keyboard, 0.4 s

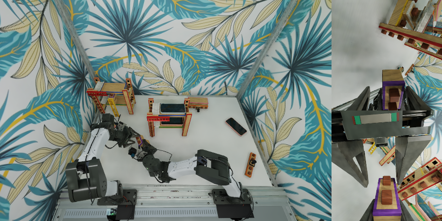R -124 754 361, -45 14 88, 62 -66 42, 31. L -162 746 385, 68 69 23, 57 -70 43, 53. Camera 896, 1 78 62, 100 -2 0

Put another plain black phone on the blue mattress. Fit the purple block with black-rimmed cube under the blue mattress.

R> d80 r7 w24 k2 e13 j20 x31 L> a19 r30 s1 k3 q2 j2
